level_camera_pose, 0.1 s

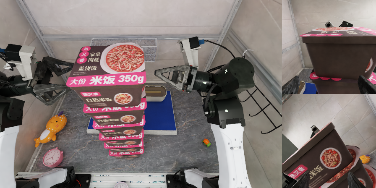R 51 267 301, -98 -12 15, 4 64 76, 59. L -206 268 291, 98 -8 18, 18 4 -98, 88. Camera 875, 0 77 64, 100 0 0
R513567325402488515504564576059 L448567323598492518518504402088

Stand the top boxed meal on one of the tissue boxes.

R512565322401490509500568574058 L450566319599493513513502401088
